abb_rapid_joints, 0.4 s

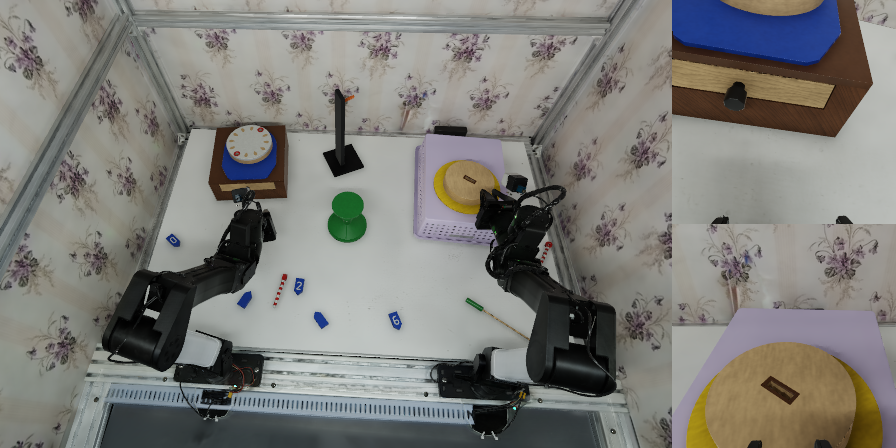R joints -9 82 30 37 -14 1, 410 -323 177, 97 10 -22, 9 -99 -8, 22. L joints -15 82 26 26 -18 -20, 372 256 99, 88 9 -47, 18 -97 15, 46. Camera -140 16 950, 50 3 -86, 5 -100 -1
T_ROB_R: MoveAbsJ [-9.1,81.7,30.3,36.9,-14.1,0.9], vmax, fine, tool0;
T_ROB_R: g_MoveTo 22.1;
T_ROB_L: MoveAbsJ [-14.9,81.7,26.0,25.6,-18.2,-20.0], vmax, fine, tool0;
T_ROB_L: g_MoveTo 45.5;

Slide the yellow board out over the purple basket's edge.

T_ROB_R: MoveAbsJ [-19.3,109.9,78.6,-13.4,-43.9,-16.5], vmax, fine, tool0;
T_ROB_R: g_MoveTo 0.0;
T_ROB_L: MoveAbsJ [-39.7,83.3,34.2,22.5,-37.1,-54.7], vmax, fine, tool0;
T_ROB_L: g_MoveTo 44.3;
